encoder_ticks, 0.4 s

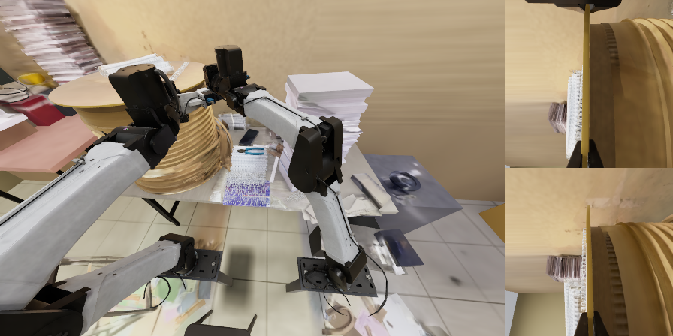R joints 41 129 131 -3 0 90, 509 206 405, 76 65 -1, -2 1 -100, 5. L joints -6 58 57 1 -26 90, 359 269 408, 94 35 0, 0 1 -100, 5. Camera -66 -4 566, 66 8 -74, 7 -100 -3
2514,3512,3539,2016,2052,3074,5,1983,2710,2691,2064,1749,3076,5

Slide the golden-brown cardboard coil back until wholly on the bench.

2486,3524,3560,2038,2066,3075,0,1956,2746,2709,2116,1791,3077,0
